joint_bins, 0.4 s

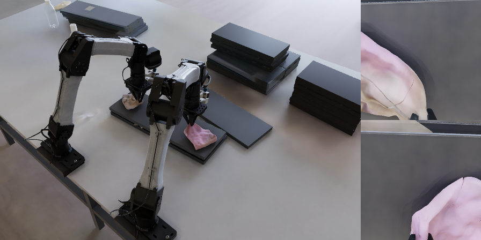R joints 20 126 110 -77 0 13, 391 -89 93, -5 -1 -100, 12 -99 1, 10. L joints -9 115 93 -71 0 -12, 363 173 91, -6 1 -100, 5 -100 -1, 9. Camera -326 -648 937, 56 48 -67, 65 -76 0

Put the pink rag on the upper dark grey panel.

136 133 124 137 128 138 0 118 133 123 139 127 118 0
